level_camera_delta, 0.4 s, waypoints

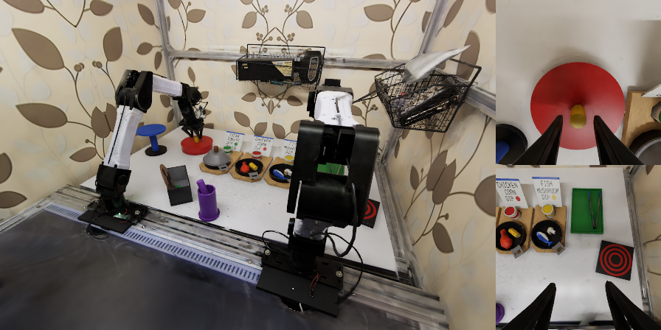R 217 332 602, 20 83 53, 94 0 -35, 68. L -257 464 1041, 11 96 26, 93 -1 -36, 46. Camera 533, 0 52 85, 100 0 0

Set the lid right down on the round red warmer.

R500500500500500500501 L449415388517500493501
